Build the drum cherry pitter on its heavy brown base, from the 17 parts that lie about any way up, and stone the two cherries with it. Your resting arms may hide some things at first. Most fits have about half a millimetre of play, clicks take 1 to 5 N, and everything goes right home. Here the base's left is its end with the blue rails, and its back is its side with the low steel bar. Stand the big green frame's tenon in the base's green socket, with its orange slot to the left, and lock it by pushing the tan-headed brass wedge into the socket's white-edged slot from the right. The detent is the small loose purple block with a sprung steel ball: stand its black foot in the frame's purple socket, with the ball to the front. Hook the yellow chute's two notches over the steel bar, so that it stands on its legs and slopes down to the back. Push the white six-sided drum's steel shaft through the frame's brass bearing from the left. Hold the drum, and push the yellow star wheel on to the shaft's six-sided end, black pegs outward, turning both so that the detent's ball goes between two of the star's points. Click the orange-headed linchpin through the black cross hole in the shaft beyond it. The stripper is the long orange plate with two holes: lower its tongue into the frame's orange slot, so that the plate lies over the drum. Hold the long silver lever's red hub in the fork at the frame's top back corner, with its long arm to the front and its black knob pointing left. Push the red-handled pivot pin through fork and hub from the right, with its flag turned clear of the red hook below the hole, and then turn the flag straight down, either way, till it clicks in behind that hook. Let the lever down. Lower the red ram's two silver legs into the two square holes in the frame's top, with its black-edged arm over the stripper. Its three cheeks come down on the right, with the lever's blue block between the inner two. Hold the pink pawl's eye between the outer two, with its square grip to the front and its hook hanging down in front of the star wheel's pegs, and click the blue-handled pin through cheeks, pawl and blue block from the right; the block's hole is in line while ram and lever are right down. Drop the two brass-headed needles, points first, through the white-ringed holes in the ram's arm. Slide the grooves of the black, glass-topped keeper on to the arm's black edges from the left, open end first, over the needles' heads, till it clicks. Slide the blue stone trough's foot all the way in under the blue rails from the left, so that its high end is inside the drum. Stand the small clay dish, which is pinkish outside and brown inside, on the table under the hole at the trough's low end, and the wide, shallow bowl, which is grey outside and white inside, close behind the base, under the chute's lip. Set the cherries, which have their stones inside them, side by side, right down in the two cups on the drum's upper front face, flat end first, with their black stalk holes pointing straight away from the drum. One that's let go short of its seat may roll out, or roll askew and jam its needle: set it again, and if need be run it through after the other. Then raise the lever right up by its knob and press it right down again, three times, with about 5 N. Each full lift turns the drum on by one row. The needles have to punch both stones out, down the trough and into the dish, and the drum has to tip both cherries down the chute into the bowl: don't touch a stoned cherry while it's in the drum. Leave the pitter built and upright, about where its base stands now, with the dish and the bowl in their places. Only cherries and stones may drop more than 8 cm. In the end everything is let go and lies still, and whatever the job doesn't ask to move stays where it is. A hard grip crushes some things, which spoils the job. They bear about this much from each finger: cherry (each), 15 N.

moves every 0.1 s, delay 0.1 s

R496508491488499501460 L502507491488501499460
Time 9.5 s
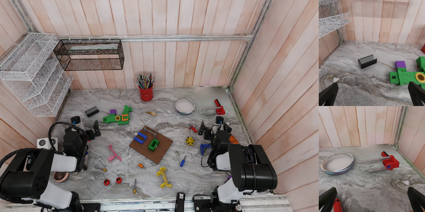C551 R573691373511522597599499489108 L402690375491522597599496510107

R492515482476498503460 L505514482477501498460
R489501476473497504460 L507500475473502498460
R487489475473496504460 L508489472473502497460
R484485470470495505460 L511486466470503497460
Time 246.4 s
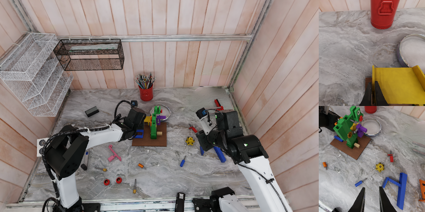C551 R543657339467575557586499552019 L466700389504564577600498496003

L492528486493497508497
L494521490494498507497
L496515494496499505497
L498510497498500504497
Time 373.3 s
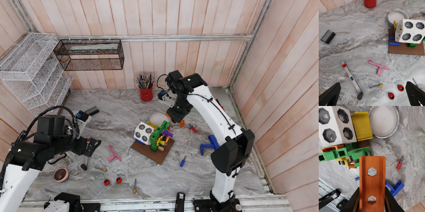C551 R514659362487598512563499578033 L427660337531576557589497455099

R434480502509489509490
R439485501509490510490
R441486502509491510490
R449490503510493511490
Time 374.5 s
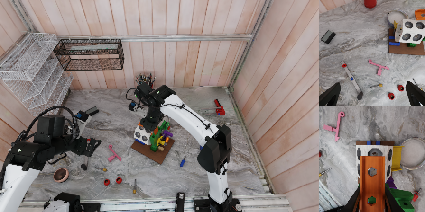C551 R489669357478597510548502588033 L427660337531576557589497455099

R491490509507501505490
R491490509506501505490
R491490509506501505490
R490490509506500505490
R491490509506501505490
R491490509506501505490
R491490509506501505490
R490490509506501505490
R490490509506500505490
R491490509506500505490
R491490508506500505490
R491490508506500505490
R491491508506500505490
R491490508506500505490
R494487508507501504490
R497483507507501504490
R500485502506501503490
R503487499506501503490
R503488497505501502490
R503489497504501502490
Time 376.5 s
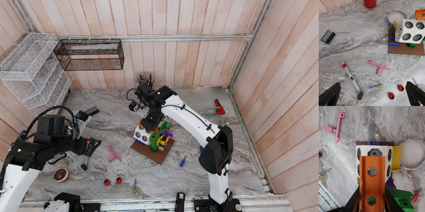C551 R490669357477597512548501588033 L427660337531576557589497455099

R501490499504501501490
R499489501504500502490
R497486502505500503490
R496488502504500502490
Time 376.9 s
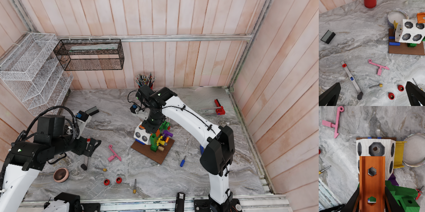C551 R491670355480597509548502588033 L427660337531576557589497455099

R496491501503500502490
R496491501503500502490
R495493501503500502490
R495495500502500501490
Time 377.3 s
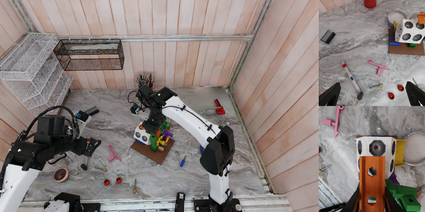C551 R491671355480598508548503587033 L427660337531576557589497455099

R495495500
R494494501503499502490
R494494502503499502490
R494494503503499502490
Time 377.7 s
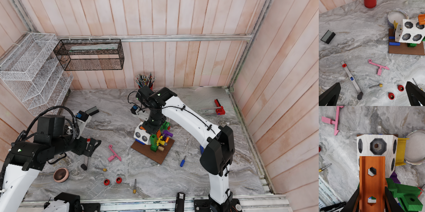C551 R492671354481598507548503587033 L427660337531576557589497455099

R493493503503500503490
R493493503504499503490
R493493503504500503490
R493493503504500503490
R493491504504500503490
R492490505504499503490
R492490504505499503490
R492490505505499503490
R492490505505499504490
R492490505505499504490
R492490505505499504490
R492490505505499504490
R492490505505499504490
R493490504504500503490
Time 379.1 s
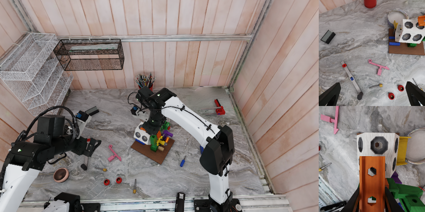C551 R492672354482598506548503587033 L427660337531576557589497455099

R494490504504500503490
R496491503503500502490
R497491504503500502490
R497491504503500502490
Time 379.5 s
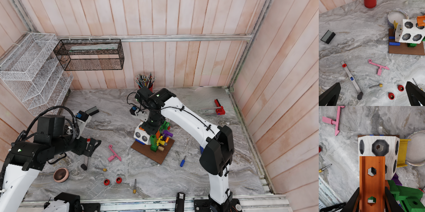C551 R491672354481598507548503588033 L427660337531576557589497455099

R497491504503500502490
R497491504503500502490
R497491504503500502490
R497484502502500502490
R498479499500500501490
R494474505503500505490
R489475511506500508490
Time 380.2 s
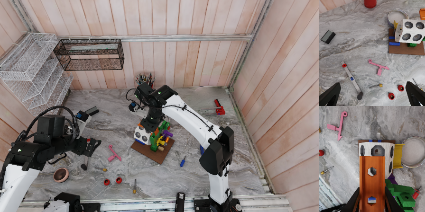C551 R489663356476596512548501588033 L427660337531576557589497455099

R489491513506501508490
R489501514507501509490
R490506514507501509490
R494502511506501507490
